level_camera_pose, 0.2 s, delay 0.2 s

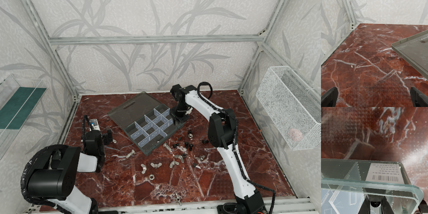R 84 778 575, -18 98 0, 66 12 -74, 13. L -330 735 489, -32 35 88, 95 7 31, 93. Camera 816, 0 74 67, 100 0 0
R521695394482598500566512426013 L418684372468535588595507531093

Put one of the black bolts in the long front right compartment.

R521694393482598500566512426028
